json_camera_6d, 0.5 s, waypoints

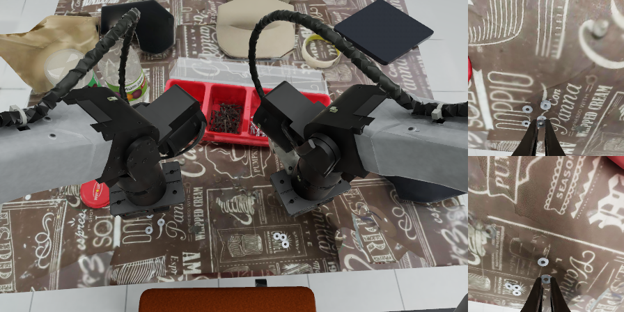R 107 74 547, -3 43 90, 92 -34 19, 10. L -126 81 538, -4 44 90, 98 -17 13, 10. Camera 559, 2 -43 -90
{"right": {"position": [0.107, 0.074, 0.547], "rotation": [-0.389, -0.838, 0.383, 0.921, -0.342, 0.186], "gripper": 0.010}, "left": {"position": [-0.126, 0.081, 0.538], "rotation": [-0.206, -0.883, 0.422, 0.978, -0.168, 0.127], "gripper": 0.010}}

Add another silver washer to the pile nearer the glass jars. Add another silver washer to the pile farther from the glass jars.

{"right": {"position": [0.102, 0.077, 0.560], "rotation": [-0.306, -0.859, 0.410, 0.952, -0.267, 0.153], "gripper": 0.006}, "left": {"position": [-0.124, 0.079, 0.551], "rotation": [-0.125, -0.894, 0.430, 0.992, -0.098, 0.084], "gripper": 0.005}}
